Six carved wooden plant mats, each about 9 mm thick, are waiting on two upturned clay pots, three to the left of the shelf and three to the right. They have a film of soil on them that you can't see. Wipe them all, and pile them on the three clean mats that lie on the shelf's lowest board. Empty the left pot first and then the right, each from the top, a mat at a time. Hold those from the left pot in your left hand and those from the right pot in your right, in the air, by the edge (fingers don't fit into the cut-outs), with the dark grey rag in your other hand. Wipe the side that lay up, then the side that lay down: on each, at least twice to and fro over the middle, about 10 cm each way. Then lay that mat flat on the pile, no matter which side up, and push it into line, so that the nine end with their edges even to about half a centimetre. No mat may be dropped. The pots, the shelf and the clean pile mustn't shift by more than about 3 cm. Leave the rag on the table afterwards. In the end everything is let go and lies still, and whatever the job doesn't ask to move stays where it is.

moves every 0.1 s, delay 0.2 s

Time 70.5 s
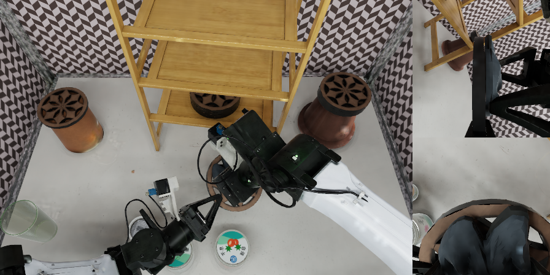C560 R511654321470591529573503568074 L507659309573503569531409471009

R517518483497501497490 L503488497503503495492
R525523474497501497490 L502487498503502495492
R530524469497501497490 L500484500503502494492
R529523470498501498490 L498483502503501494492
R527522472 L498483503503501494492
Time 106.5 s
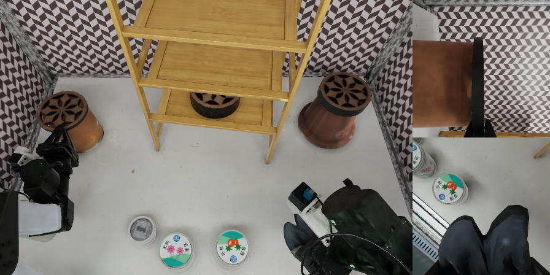C560 R546644284471591531575501567074 L403667360482503598500400503009

L501500500501500500492
L501500500501500500492
L501492500
L501483500
L503477492
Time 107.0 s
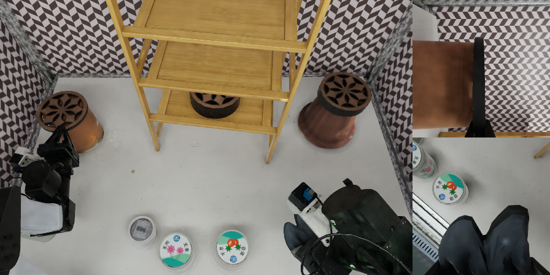C560 R546644284471591531575501567074 L403667360482502598500400502009

L505472484
L514473475501503501492
L521480470500506502492
L526485470499508502492
L531487471498509503492
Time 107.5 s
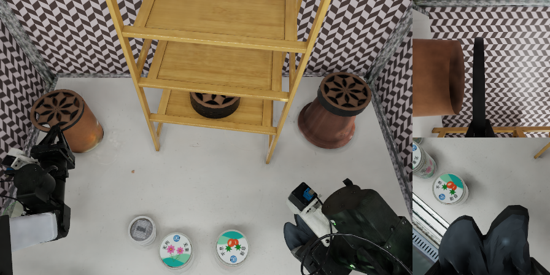C560 R546644284471591531575501567074 L405658351483500598501400500009

L536488472498512504492
L537489472498512504492
L537493473498512504492
L539497474497513504492
L539500475496513505492
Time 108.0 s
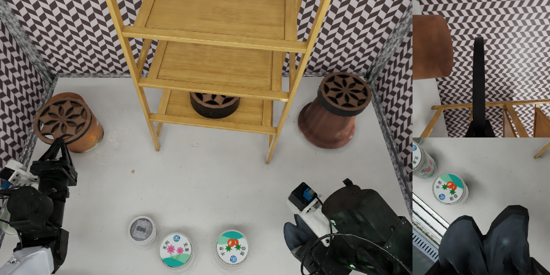C560 R546644284471591531575501567074 L417652339495497600506400497009

L540501476496513505492
L542503477496513506492
L540505479496512506492
R498501502499500499490 L539507481496510506492
R496501505 L538507482497510506492
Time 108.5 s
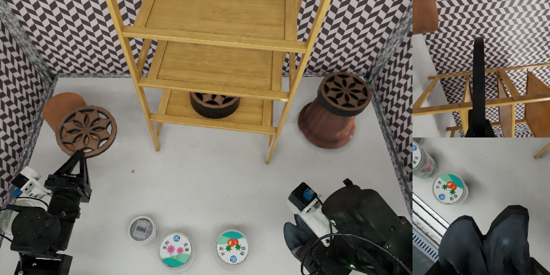C560 R546644284471591531575501567074 L433649329513496599511401495009

R495501507498500498490 L537506484498509506492
R494500509498500499490 L535505485499509506492
R492498510498499499490 L536501486501508506492
R492497510 L536499486502508506492
R491496510 L537498488503508505492
